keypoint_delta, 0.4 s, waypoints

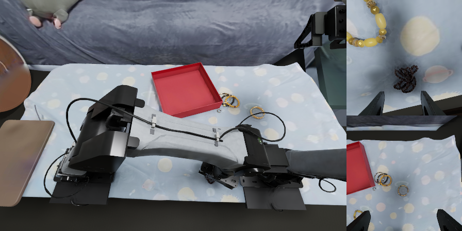R 364 237 343, 0 88 48, 100 1 0, 92. L 128 510 78, -3 100 -1, 90 2 -44, 52. Camera 548, 0 87 50, 100 0 0

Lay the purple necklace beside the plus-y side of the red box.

R500500500 L504513501501499494499499509
